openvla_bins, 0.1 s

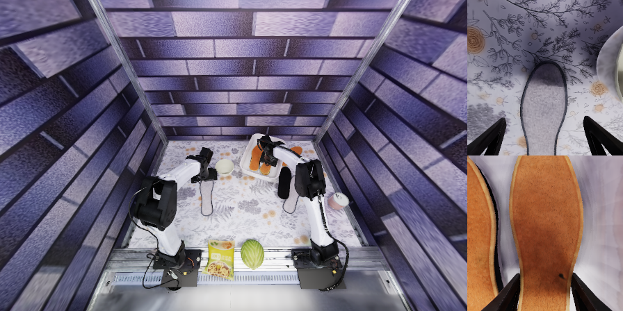R 231 45 957, 17 33 93, 91 31 -27, 59. L -163 136 839, -5 42 91, 99 -12 11, 94. Camera 798, 0 -64 -77

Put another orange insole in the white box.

128 128 128 128 128 128 150 128 128 128 128 128 128 254
